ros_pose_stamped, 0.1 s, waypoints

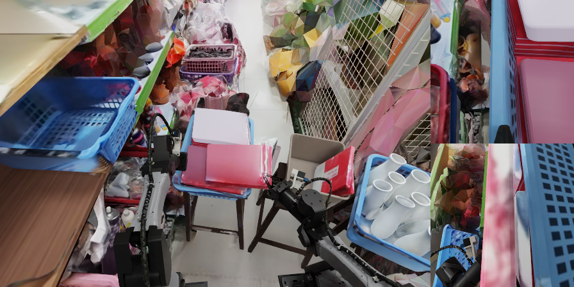R 313 -107 932, 85 52 -6, -3 -6 -100, 16. L 443 207 920, 70 -14 -69, -21 -98 -1, 0. Camera -78 78 1603, 65 -2 -76, -7 -100 -3
right_pose: {position: {x: 0.3128, y: -0.1072, z: 0.9325}, orientation: {x: -0.640, y: 0.345, z: -0.344, w: 0.594}}
right_gripper: {position: 0.0158}
left_pose: {position: {x: 0.4426, y: 0.2069, z: 0.9197}, orientation: {x: 0.915, y: -0.099, z: 0.389, w: 0.036}}
left_gripper: {position: 0.0000}

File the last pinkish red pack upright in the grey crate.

right_pose: {position: {x: 0.2791, y: -0.1546, z: 0.9700}, orientation: {x: -0.752, y: 0.313, z: -0.333, w: 0.474}}
right_gripper: {position: 0.0000}
left_pose: {position: {x: 0.4374, y: 0.2050, z: 0.9107}, orientation: {x: 0.919, y: -0.101, z: 0.379, w: 0.040}}
